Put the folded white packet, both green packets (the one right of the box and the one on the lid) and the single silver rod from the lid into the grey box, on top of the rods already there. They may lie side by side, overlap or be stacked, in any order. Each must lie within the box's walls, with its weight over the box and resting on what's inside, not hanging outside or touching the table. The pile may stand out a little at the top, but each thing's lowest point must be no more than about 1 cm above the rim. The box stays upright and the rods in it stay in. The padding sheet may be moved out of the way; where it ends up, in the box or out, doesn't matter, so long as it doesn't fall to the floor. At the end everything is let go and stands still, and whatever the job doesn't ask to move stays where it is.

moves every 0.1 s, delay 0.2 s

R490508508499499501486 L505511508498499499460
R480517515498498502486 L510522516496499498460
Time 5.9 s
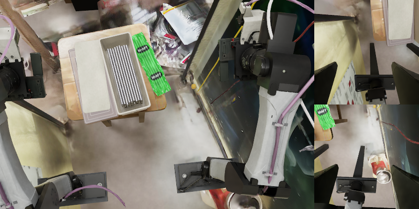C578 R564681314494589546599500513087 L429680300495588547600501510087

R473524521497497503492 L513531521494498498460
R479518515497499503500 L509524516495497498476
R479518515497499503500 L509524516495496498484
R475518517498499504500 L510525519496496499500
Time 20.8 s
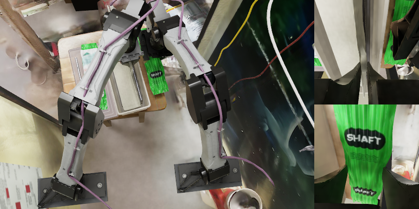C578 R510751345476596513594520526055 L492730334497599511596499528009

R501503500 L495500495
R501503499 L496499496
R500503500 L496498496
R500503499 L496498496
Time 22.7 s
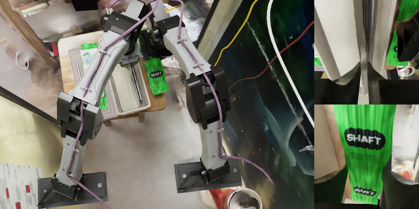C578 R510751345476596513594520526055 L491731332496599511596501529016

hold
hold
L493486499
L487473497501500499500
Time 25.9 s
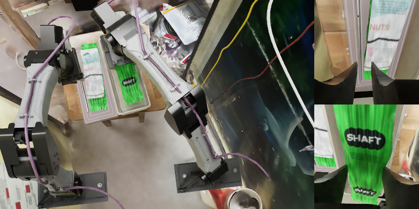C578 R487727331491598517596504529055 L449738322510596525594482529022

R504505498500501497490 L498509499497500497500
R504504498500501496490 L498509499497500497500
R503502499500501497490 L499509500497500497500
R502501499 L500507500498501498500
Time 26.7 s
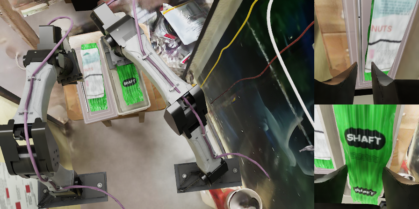C578 R488728331494598517596502527055 L449741322513596523594481529022

hold
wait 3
R499506500 L498509501499500505500
R499513500 L497516501497500508500
R501518498 L497520499496500511500
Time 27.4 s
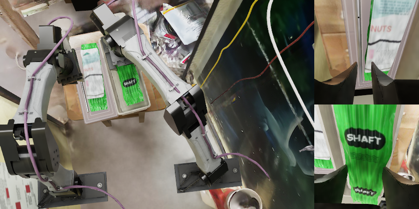C578 R488728331494598517596501527055 L449741322513596524594480528022

R501511498 L497515497496500509500
R501505499 L500511497497500509500
R499503500 L500510498498500509500
R500504499 L500511498498500509500
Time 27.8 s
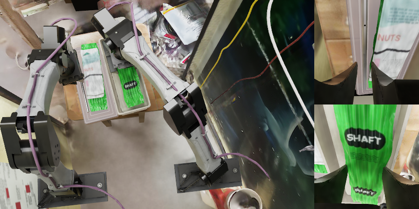C578 R489734330496599515596500527055 L447745323508597521595486529022

R501503499 L500512497497500509500
R500501500 L500511497497500508500
R500500500502499502490 L500511498498500508500
R500499500502499502490 L501509498498499507500
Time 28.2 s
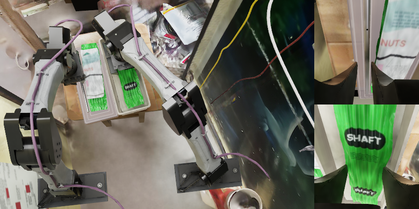C578 R488738330496599515596500527055 L447749323501598519596493527022

R500498499 L501506497499499506500
R500498500 L502503497499499504500
R500498500 L502502498499499504500
R500498500 L502502498499499503500
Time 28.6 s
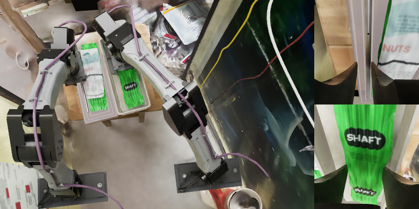C578 R488739330496599515596500527055 L447751323498598518596497527022

R500498500 L502502498499499503500
R500498500 L501502498
R500498499 L501502498
R500498499 L501502498
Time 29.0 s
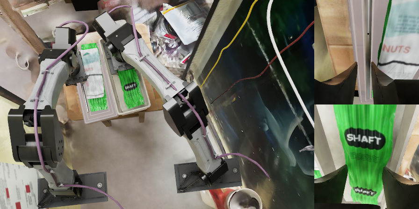C578 R488739330495599516596500527055 L447751323495598518596500527022

L501502498
L501502498
L501502498
R500499500500499500514 L501501498499500500479
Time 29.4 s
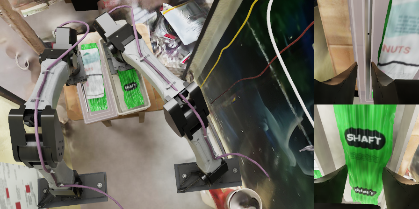C578 R488739330495598516596501527055 L447751323494598518596500528022

R500498500500499500512 L501500498499500500479
R501483500500500500511 L498500497499500501491
R504470500 L497500498499500501494
R503457502 L497500498499500501494
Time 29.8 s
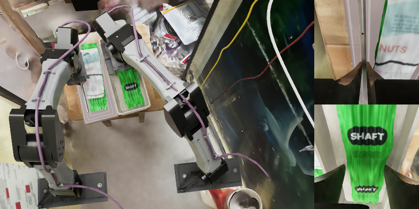C578 R488738330493598516596502528063 L448751323495598518596500528007

R500469507503501501500 L497500498499500501494
R515473506506502501500 L497478498
R535473500505503500500 L497456498
R546471497506503500500 L500443506
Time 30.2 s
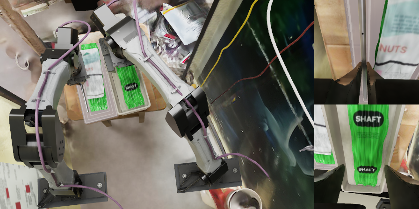C578 R488726329492598517596502529066 L448751322495598517596500528008

R549472501508504501500 L502436519509501499493
R549482500507504499500 L504434519511501499493
R534495499503503497500 L504448516511501499493
R533497499503502497500 L515456517511500499493
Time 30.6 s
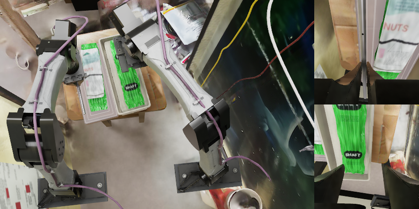C578 R499717327490597523596503528066 L447742319493599509596504528008

R536496499503503498500 L526461515508500500494
R544491498504503499500 L535460516507500500493
R533491501504503499500 L526470516507499500494
R532491500504502499500 L527482516506498500494
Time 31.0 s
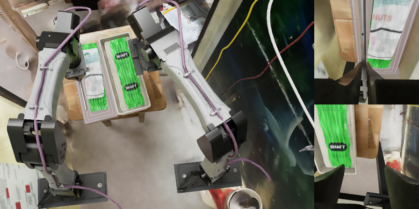C578 R509714324491596527596502527066 L450731321493599512596504527008

R535494498503502499500 L531488514504497501494
R544493497503503499500 L540488515504498501494
R532494499503503499500 L531487514504498500493
R529493498503502500500 L528490514505497500494
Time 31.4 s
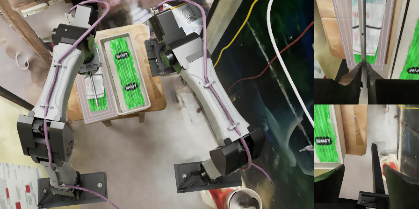C578 R522709323491594534597501524066 L462727325491599514596506526008

R532495497503501500500 L529492514504496500494
R541493496503502500500 L535495515504497500493
R529494498 L529494512504498499493
R527493498502501501500 L518499509504498499494
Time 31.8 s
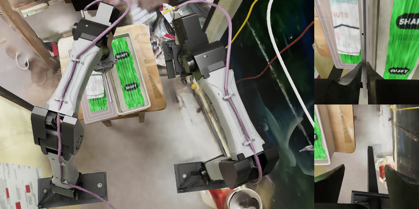C578 R534705322492592539598499521066 L472727327489598513596508527008

R527497497501501501500 L507501508504497499493
R530497497 L504504507504498499494
R526496497501501501500 L505507506503499499494
R518498498 L504507501
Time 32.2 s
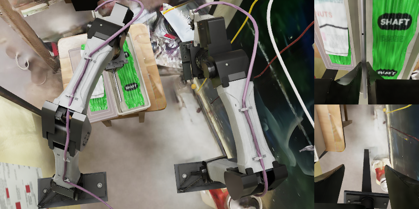C578 R544700320493589545598499519066 L478729329488598514596508528008

R510503498 L504507502
R504505500497499501500 L503508502
R502507500497500501500 L502508502
R502507500497501501500 L502507501
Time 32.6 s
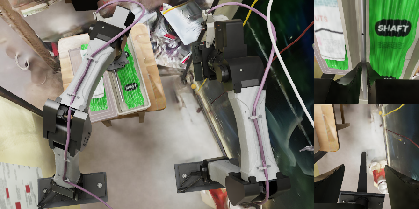C578 R549698320492588548598498519066 L478733329488598515596508528008

R502507500497502501500 L502506502
R502505501497502501500 L502505502
R501505501497501501500 L502504502
R501505501 L502502503
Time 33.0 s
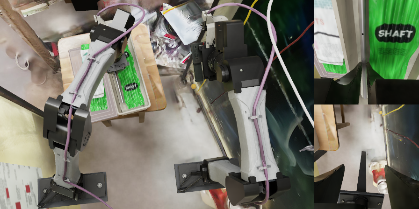C578 R549698320492588547598498520066 L478737329488598514596508528008

R500505501 L502500503
R500504500 L502499503
L502498502
L502498502
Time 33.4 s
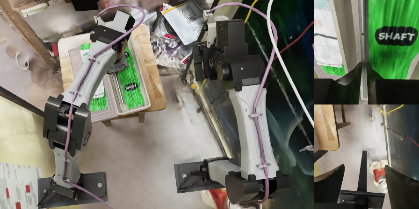C578 R550699320491588546598500519066 L478738329488598514596508528008

L502498503
L502498502
L502498502
L502498502
L502498502
L502498502
L502498502
L502498501
L502498501
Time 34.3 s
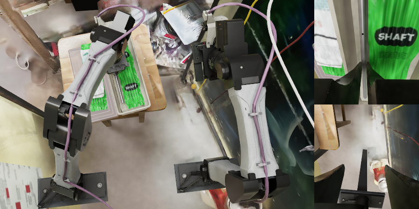C578 R550700320491589545598500519066 L478738329488598514596508528008

L502498501
L501498501
L501498501
L501498501
L502498501
L501498501
L501498501
L501498501501500499514
L501498501501500499508
L501498500501500499506
L502499499
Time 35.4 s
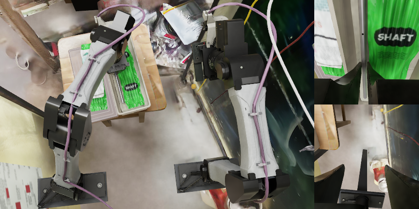C578 R550700320491589545598500519066 L478738329487598515595508529013

L502499498
L502499499
L498482500499500498500
L493466501499500496500
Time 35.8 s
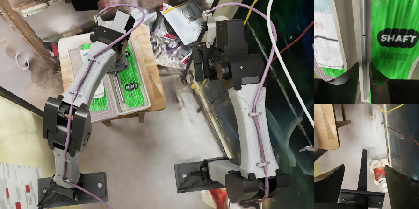C578 R550700320491589545598500519066 L478738330487598516595508529016

L481466507500500489500
L468476514501501484500
L466484510500501487500
L468490510501503485500
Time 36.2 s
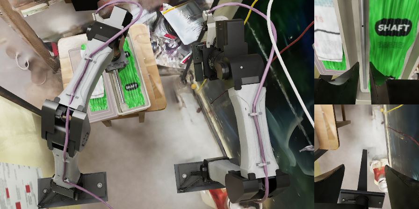C578 R550700320491589545598500519066 L479734329492599514596504528016

L474493508501505484500
L481494503500506486500
L487501501500504488500
L497508501500504491500
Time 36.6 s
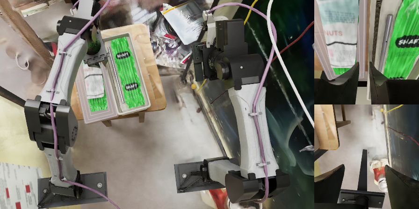C578 R550700320491589545598500519066 L468733333506599514595490531016

L501511498499504492500
L500510498499503493500
L497510498498502495500
L495509499498501496500
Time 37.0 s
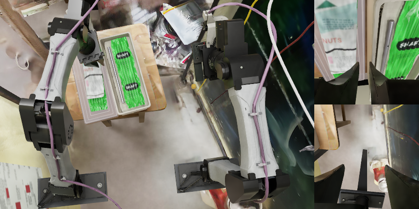C578 R550700320491589545598500519066 L467735335517597514594479529016

L495509499498501496500
L495512499498500496500
L496513499497501496500
L496511498497501497500
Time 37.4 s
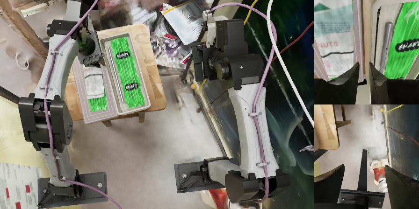C578 R550700320491589545598500519066 L468737335523596515593474528015

L495509498497501498500
L495508498497501499500
L495508498497501499500
L495508498497501499500
